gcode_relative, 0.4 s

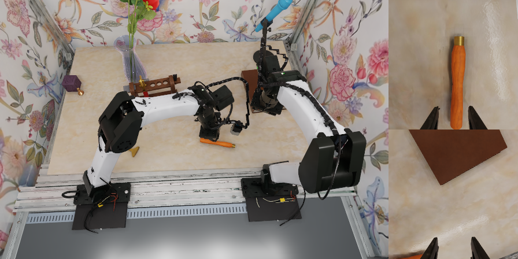R 257 -298 142, 29 -14 -95, -41 -91 1, 35. L 194 -118 60, -6 -26 -96, -97 23 -1, 35. Camera -191 -34 829, 47 -1 -88, -4 -100 -1

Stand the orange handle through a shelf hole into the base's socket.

T1 G91 G1 X0.3 Y0.0 Z0.3 A0.0 B0.0 C0.0 S36.1
T2 G91 G1 X0.0 Y-0.2 Z-0.5 A0.1 B0.1 C-0.3 S36.1
